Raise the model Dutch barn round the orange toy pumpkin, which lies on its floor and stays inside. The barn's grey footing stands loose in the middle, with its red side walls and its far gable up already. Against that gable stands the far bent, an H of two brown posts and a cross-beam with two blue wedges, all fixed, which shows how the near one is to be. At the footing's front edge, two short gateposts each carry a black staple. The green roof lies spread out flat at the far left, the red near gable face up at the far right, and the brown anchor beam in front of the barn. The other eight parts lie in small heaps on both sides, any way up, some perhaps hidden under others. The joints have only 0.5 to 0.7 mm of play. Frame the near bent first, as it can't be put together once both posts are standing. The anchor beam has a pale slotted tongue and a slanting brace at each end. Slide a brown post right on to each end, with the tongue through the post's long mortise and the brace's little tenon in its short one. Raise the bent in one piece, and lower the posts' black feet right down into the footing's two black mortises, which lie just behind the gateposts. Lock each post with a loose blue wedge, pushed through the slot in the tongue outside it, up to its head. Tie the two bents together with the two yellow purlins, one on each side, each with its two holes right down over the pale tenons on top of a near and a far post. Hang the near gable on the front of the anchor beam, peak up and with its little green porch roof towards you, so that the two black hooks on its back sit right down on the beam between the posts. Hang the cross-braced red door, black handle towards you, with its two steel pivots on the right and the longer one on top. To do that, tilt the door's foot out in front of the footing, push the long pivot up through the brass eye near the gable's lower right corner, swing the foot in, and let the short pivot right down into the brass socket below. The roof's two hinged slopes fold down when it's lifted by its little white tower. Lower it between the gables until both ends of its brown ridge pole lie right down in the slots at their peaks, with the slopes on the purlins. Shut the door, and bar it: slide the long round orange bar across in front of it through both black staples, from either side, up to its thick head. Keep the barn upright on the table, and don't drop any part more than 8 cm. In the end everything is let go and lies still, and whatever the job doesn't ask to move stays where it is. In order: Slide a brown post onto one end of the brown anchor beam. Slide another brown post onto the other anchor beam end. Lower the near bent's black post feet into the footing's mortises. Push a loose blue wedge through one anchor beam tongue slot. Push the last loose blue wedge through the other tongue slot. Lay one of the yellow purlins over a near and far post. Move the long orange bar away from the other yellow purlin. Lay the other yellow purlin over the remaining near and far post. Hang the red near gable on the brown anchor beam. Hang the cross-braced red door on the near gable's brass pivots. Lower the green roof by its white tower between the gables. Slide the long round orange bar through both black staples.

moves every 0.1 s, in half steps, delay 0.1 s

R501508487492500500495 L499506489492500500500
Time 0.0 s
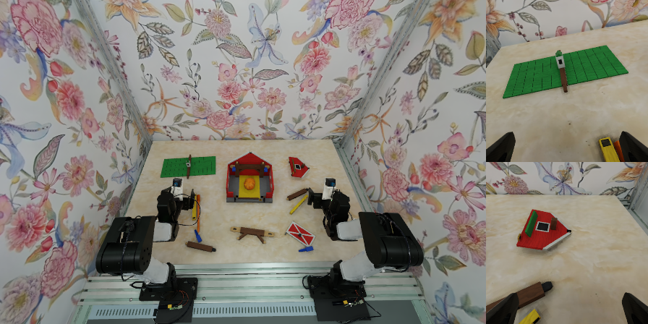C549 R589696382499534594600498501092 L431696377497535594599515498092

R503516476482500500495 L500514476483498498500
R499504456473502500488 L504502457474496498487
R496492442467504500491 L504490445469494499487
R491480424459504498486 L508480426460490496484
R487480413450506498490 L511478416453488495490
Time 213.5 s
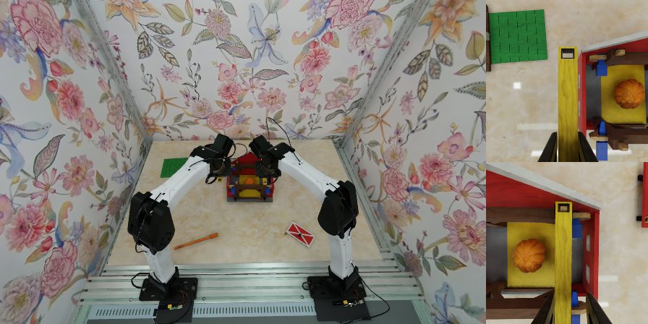C549 R526678390501591542600497503027 L476673386499588548600499502016

R564454542507488522505 L559504518
R557460544508486524505 L548508516
R545460540508484524500 L535508512
R542460540510486522500 L526506513
R545460543508486521500 L528504514
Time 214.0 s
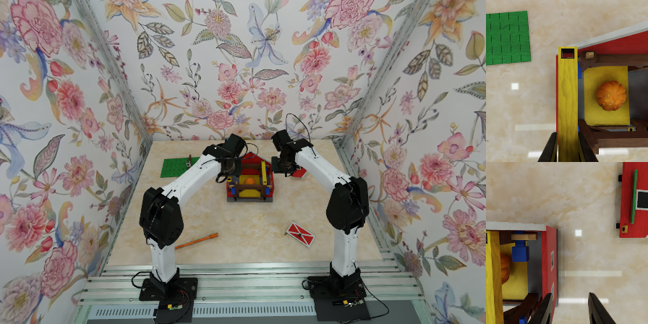C549 R543683398495593536600504503032 L486674387500588548600499502016

R546470542507488519500 L529506513
R550480543505488518500 L525508512501498501490
R549488547504490517500 L523510510
R546488550504490517500 L520508510
R547482553505490515500 L519510515
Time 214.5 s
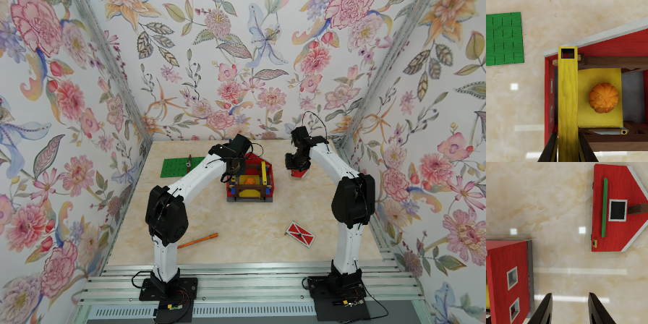C549 R558687405490594532599510502032 L490674388500587549600500502016

R548476551505490515500 L519510515501500499490
R543474542505492515500 L516510515
R545476540504492514500 L516510515
R544478537504494514500 L518512516
R539476541505494512500 L515516516
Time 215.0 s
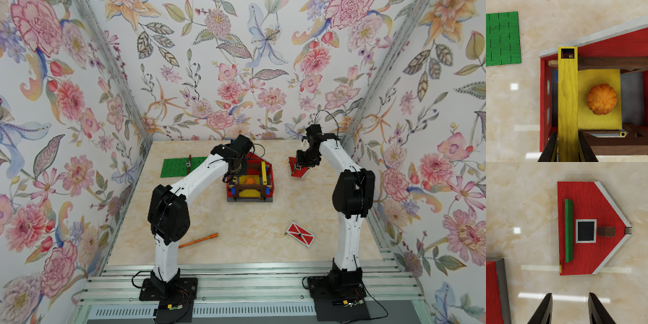C549 R571692414486595529599515500032 L491676389499587549600500502016

R536476535506494511500 L509520517
R524474530506494511500 L509520514
R516472528508494510500 L506524511
R510472525509494511500 L505524507
R507470522510494509500 L505520507
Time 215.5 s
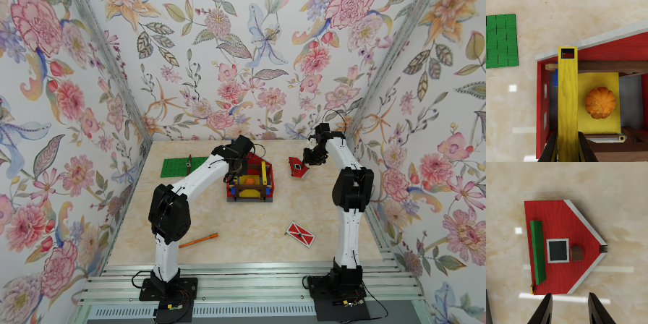C549 R580696420484595527598517499032 L492677390500587550600499502016

R502470521510494509500 L505516507
R498468523512494508500 L505514507
R494468522512494508500 L506514505
R492468517513496506500 L504514504
R488468516513496506500 L504514504
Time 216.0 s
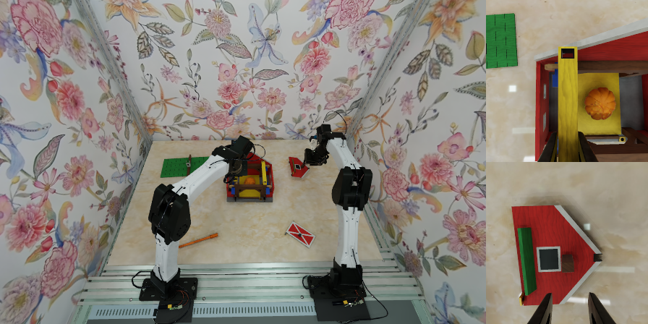C549 R582700422483595526598518499032 L492677390500587550600499502016

R485468516513496506500 L503514503
R485470513510496507500 L501510501
R485472511510496507500
R488472511510496507500
R489472509510496507500
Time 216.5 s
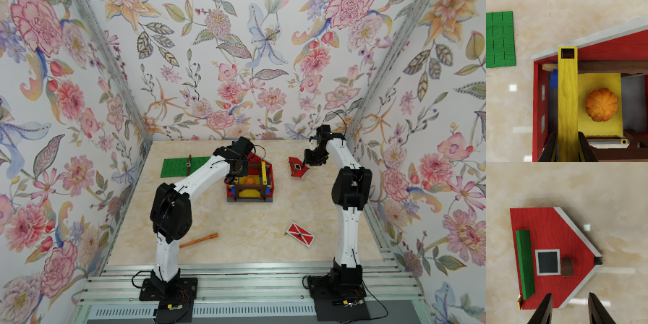C549 R582701422483595527598518499032 L492679391500587549600499502016

R489464512510496507500
R488462513510496507500
R488460513512496508500
R488460513512496508500
R489460512510496507500
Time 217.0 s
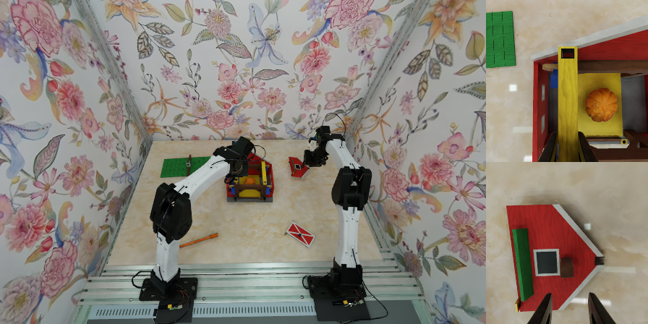C549 R582702422482595526598519499032 L492679391500587549600499502016

R492462512510496504500
R495468509509498502500
R499480501
R499486499
R501486499
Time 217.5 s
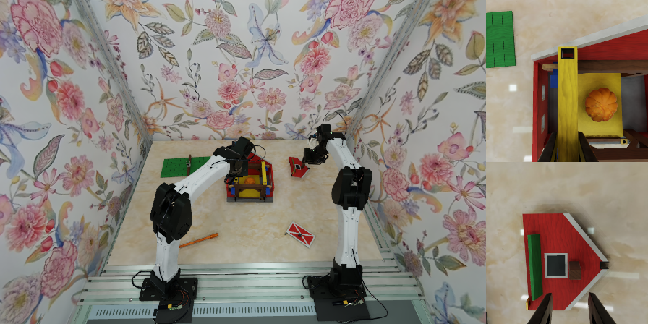C549 R580699424479593529598522501032 L492679391500587549600499502016

R501486499
R501488499
R501490499
R501496499
R501504499
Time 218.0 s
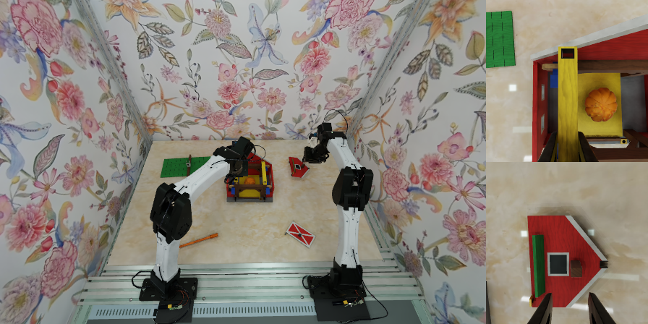C549 R580697424479593531598522502032 L492679391500587549600499502016

R500508497
R500508497
R501508499
R501508499
R501506499
R500506497
R501506499
R501506499
R501506499
R501506499
R501506499 L501502499499498501490
R501506499 L504504498
R500504497 L501506499
R499504499 L501510499
L501510499
L501510499
L501508499
L503508500
L501508499
